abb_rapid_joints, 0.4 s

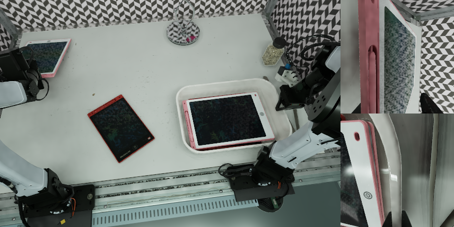R joints -38 90 57 -63 -10 -39, 198 -420 62, 2 22 -98, -1 -98 -22, 7. L joints 10 99 45 22 -12 -83, 441 421 90, 77 35 -54, 58 1 82, 49. Camera -109 -5 704, 46 -6 -89, -13 -99 0
T_ROB_R: MoveAbsJ [-38.5,89.7,56.7,-63.3,-10.4,-38.5], vmax, fine, tool0;
T_ROB_R: g_MoveTo 7.3;
T_ROB_L: MoveAbsJ [10.4,98.9,44.9,21.8,-12.2,-83.3], vmax, fine, tool0;
T_ROB_L: g_MoveTo 49.0;

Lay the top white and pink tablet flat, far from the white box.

T_ROB_R: MoveAbsJ [-38.7,90.6,55.0,-64.6,-9.1,-38.6], vmax, fine, tool0;
T_ROB_R: g_MoveTo 0.0;
T_ROB_L: MoveAbsJ [10.9,94.9,38.6,8.6,-14.2,-81.4], vmax, fine, tool0;
T_ROB_L: g_MoveTo 50.1;
